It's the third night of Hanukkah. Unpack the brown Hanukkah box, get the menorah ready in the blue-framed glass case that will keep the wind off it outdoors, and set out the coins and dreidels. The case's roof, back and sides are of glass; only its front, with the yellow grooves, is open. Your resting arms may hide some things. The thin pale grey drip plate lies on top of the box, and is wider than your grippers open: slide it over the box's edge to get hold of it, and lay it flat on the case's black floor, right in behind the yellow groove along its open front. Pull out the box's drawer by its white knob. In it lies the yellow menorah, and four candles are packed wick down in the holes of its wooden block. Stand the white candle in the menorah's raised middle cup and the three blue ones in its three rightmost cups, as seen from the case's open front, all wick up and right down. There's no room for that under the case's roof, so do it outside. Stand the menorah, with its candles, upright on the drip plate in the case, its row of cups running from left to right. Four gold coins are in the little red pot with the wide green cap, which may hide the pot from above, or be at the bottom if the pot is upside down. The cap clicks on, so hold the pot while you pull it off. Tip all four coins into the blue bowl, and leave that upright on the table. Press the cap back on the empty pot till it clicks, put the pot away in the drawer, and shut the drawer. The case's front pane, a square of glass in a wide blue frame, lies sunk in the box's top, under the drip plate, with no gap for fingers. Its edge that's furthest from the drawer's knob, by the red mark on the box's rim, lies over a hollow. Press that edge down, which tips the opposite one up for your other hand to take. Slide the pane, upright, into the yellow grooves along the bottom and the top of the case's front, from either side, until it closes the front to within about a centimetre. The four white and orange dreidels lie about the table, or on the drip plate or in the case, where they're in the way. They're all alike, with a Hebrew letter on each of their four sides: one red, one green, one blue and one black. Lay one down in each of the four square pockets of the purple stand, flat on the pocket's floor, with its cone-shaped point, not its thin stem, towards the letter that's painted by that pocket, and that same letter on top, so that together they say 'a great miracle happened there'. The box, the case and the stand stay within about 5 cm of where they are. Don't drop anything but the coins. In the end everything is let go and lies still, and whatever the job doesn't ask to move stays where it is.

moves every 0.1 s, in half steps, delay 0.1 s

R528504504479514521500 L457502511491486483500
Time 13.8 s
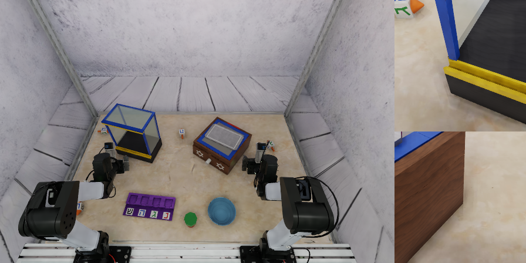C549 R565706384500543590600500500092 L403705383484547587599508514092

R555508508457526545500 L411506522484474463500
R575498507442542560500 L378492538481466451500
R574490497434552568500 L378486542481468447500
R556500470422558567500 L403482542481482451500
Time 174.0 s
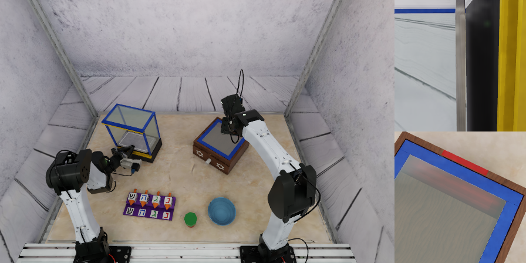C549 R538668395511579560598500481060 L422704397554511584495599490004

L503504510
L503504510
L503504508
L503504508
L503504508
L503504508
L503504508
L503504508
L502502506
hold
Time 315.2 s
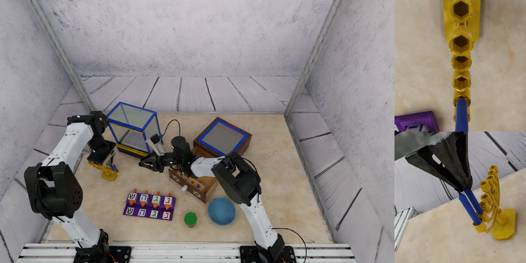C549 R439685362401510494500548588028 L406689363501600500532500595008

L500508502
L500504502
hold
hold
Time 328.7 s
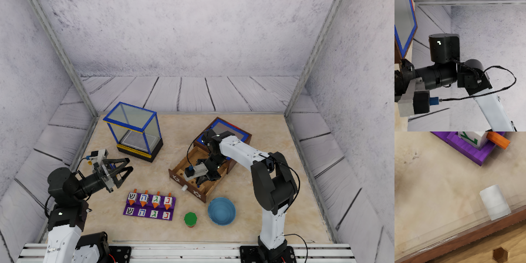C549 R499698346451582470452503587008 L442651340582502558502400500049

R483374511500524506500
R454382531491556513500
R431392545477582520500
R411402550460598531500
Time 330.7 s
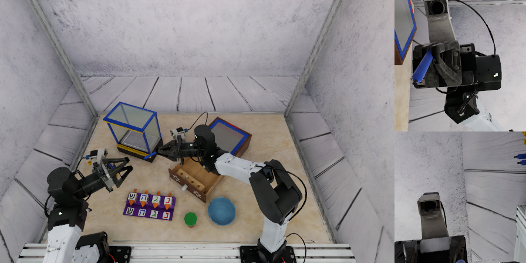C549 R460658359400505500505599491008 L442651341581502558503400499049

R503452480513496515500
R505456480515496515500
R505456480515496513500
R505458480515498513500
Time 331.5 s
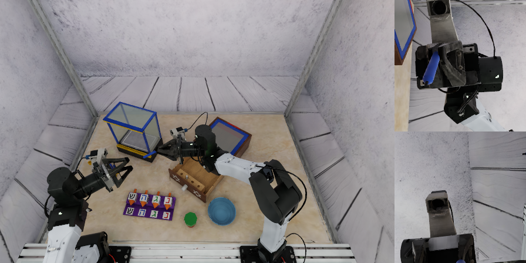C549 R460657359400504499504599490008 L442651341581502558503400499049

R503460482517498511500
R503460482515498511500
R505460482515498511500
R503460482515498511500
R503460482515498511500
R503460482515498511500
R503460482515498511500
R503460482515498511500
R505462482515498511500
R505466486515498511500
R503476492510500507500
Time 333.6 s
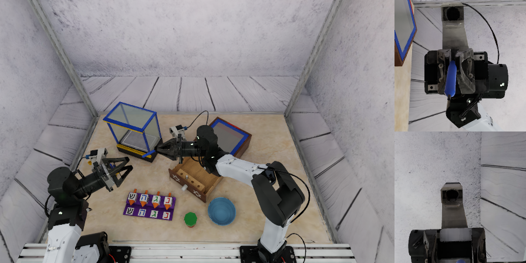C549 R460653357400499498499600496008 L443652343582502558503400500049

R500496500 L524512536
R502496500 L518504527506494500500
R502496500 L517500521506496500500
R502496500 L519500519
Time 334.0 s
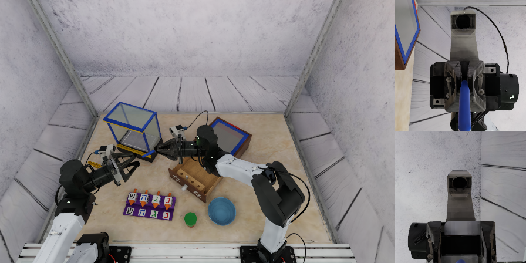C549 R460653357400499498499600496008 L447654348582503557503400501049

R502496500 L519502517
R502496500 L521500517
L519498517
L521496517
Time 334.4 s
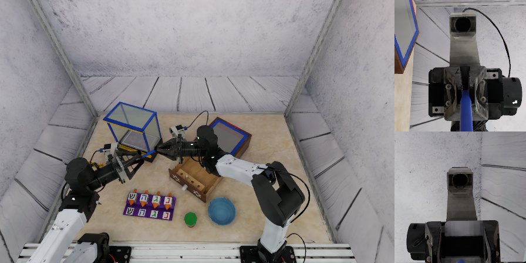C549 R460653357400499498499600497008 L451655350582504557503400502049

L519492517
L515486511506496498500
L507486508504496498500
L502488502
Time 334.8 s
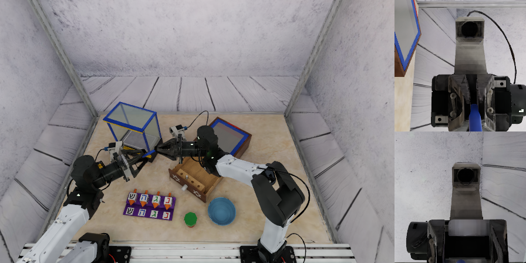C549 R460652356400498498498600497008 L453655352581504558504400501049

L502490500
L504492500
L504492498
L504492498
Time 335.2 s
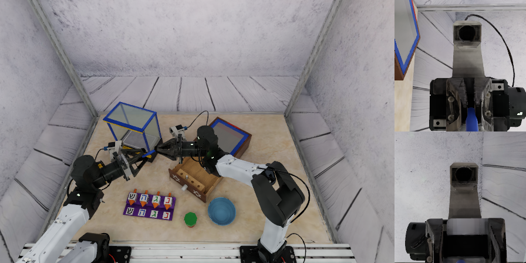C549 R460653356400498498498600497008 L452655353581504559504400501049

L504492498
L504492498
L504492498
L504494498
L504494498
L504494498
L504494498
L504494498
L504494498
L502496498
L502496498
L502496498
L502496498
L502496498
L502496498
L502496498
L502496498
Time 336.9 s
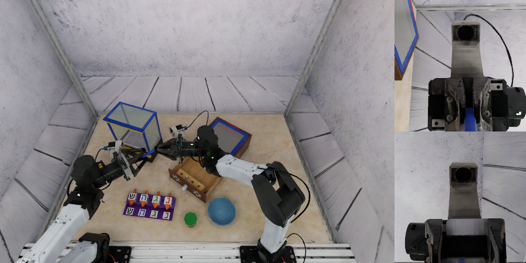C549 R460652356400498498498600497008 L453655353581503559503400501049

hold
hold
hold
hold
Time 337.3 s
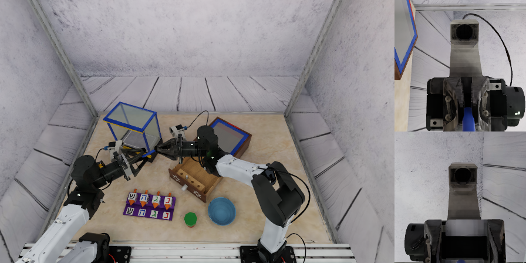C549 R460652356400498498498600497008 L453654353581503559503400501049

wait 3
L500496500
L500490502
L500490502500500500460
L500494500500500500460
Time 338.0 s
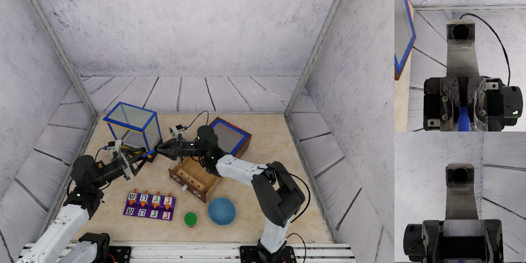C549 R460652356400498498498600497008 L453652353581501559502400499032

L500504500498500500475
R498504500
R498504500
R498504500
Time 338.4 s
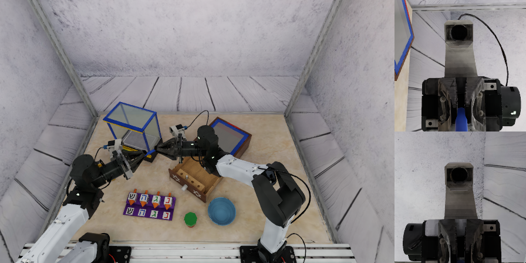C549 R460652356400498498498600497008 L453653353581502559502400500008

R498504500
R498504500
R498504500
R498504500
R498504500
R498504500
R498504500
R498504500
R498504500
R500504500
R500504500
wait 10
R498500500500500500516 L478474535488486503500
R498500500500500500516 L458450569474472504500
R506496502502500500511 L430442597462458508500
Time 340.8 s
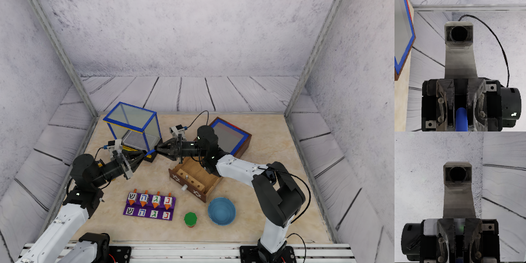C549 R460652357400498499498600497023 L452651355580506560503400505008

R514492497 L403450609457444513500
R538480498 L384490598447442517500
R558464496508498501500 L379540586433444518500
R526494504538496502500 L370580567423446521500
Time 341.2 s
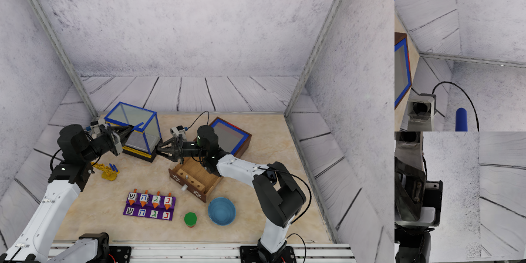C549 R463653357400500499501600494023 L436638374558519579505402521008

R480528507568494500500 L369596549419448523500
R433578510592490498500 L371612520416456528500
R407604516606490497500 L374620502412460528500
R399606521616492498500 L386638471404470532500
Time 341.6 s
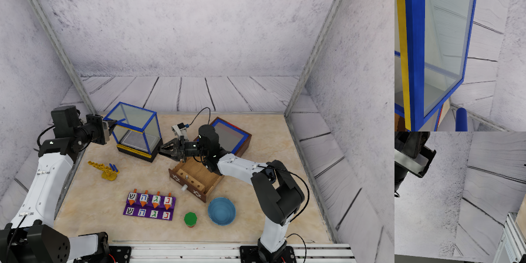C549 R459663358400505494503597525023 L416648384533552579505416554008

R401592524625492504500 L398650448398478535500
R402580530631494508500 L422656417390496539500
R402582534631494508500 L441654394384508542500
R434554526599498508500 L466638374383526544500
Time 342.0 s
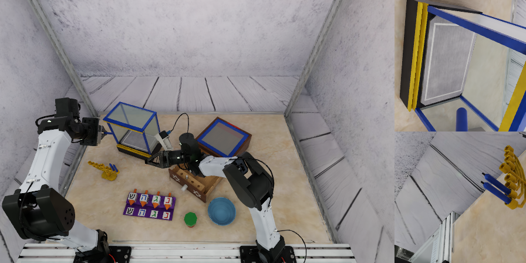C549 R443682360401511491501570571023 L402668382515586549512449585008

R463522520565502508500 L485622361383538544500
R487492515539504508500 L498576384412534530500
R493480516525504508500 L500538410441522518500
R493482512517502509500 L492508432464510508500
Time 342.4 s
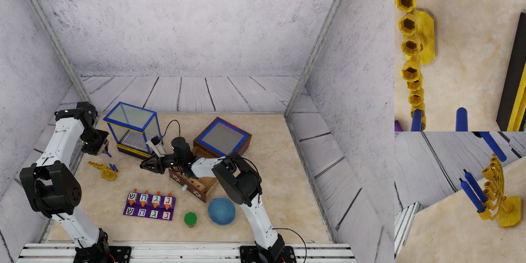C549 R440688361401513492500552585023 L401683372503599511531489595008

R493482510512502507500 L493498450476506506500
R493482510510502507500 L495496458480504503500
R493482510509502507500 L498496462482502501500
R493482510509502507500 L498496464482500501500
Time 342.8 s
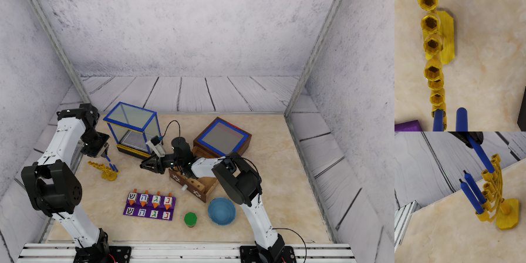C549 R440687361401513492500551586023 L400683370501600508533492594008

R493482510509502507500 L500496464482500501500
R493482510509502507500 L500496464482500501500
R493482510509502507500 L500498464482500501500
R493482510509502507500 L498498464482500501500
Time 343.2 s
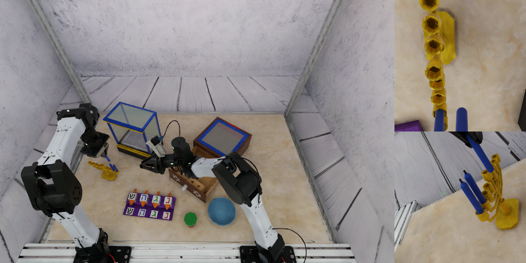C549 R440687361401512492500550587023 L400683370501600508533492594008

R493486510506502506500 L498498464482500499500
R496494506 L498498464482500499500
R498504504 L500498466482500499500
R500510502 L500500466482500499500
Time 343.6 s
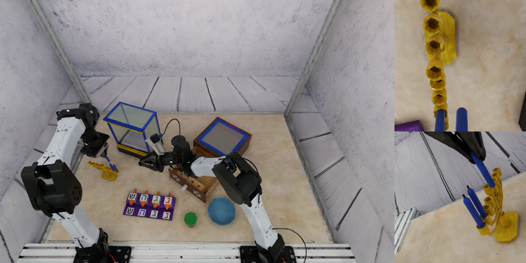C549 R439684362401510493499547588023 L400683370501600508533493594008

R500512502 L500500466482500499500
R500510502 L502500466482500499500
R500510502 L502500466482500499500
R500512502 L500500466482500499500
R500512502 L500500464482500499500
R500512502 L500500466482500499500
R500512502 L502500466482500499500
R500512502 L502500464482500499500
R500510502 L500500464482500499500
R500510502 L500500464482500499500
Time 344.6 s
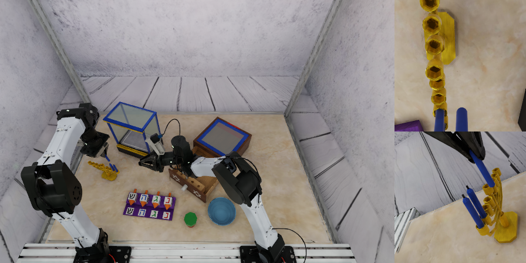C549 R439684362401510493499547588023 L400683370501600508533492594008

R500506502 L500500464482500499500
L502500466482500499500
L502500466482500499500
L500502468484500499500
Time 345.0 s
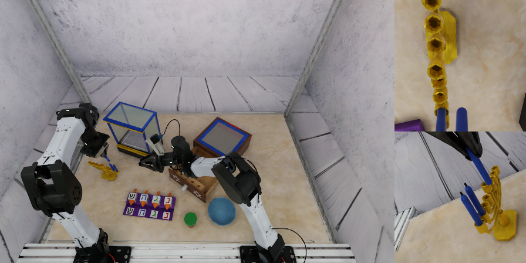C549 R439685362401510493499547588023 L400682369501600507533493594008

L500504470484500499500
L500504470484500501500
L500504470484500501500
L500504464480500499500
L499506456478500499500
L501504458478500499500
L502506462480500499500
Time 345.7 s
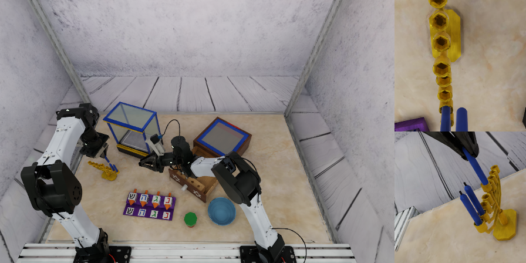C549 R439685362401510493499547588023 L400682368501600505533495594008

L500504466482500499500
L500504468482500499500
L500504468482500499500
L500504468482500501500
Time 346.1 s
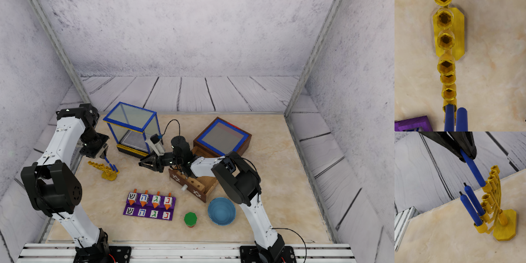C549 R439685362401510493499547588023 L400682367501600504533496594008

L500504470484500501500
L500504470484500499500
L500504470484500499500
L500504472484500499500
L500504472484500499500
L500504472484500499500
L500504472484500499500
L500504472484500499500
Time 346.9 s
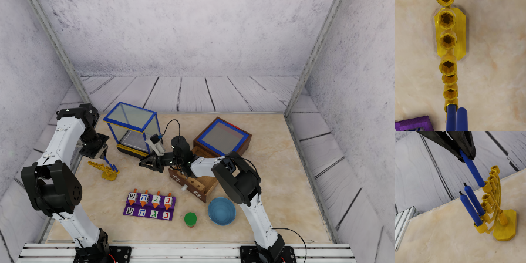C549 R439685362401510493499547588023 L400682367501600503533497594008

L500504474486500499500
L501504478488500501500
L499502484492500501500
L499502490
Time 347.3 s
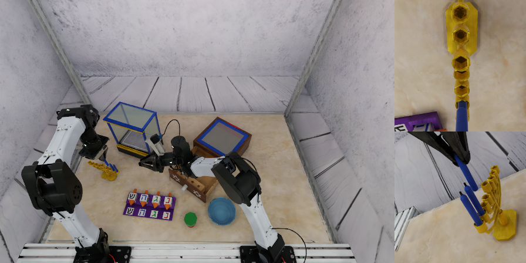C549 R439685362401510493499547588023 L400683365501600499533501594008

L499502492
L499502492
L499502492
L500502494
L500500494
L499500492
L500500494
L500508500500500500500
L500514506504500500500
L500520506
L500524504
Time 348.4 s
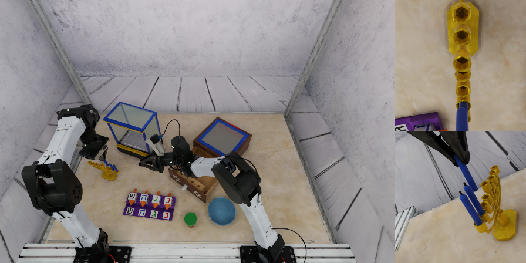C549 R439685362401510493499548588023 L400684365501600499533501594008

L500520502
L500516502
L502516500
L502516498
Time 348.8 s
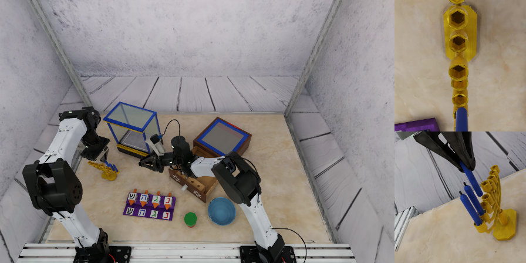C549 R439685362401510493499548588023 L400686366501600500533500594008

L502514498
L502514498
L502510498
L502508496
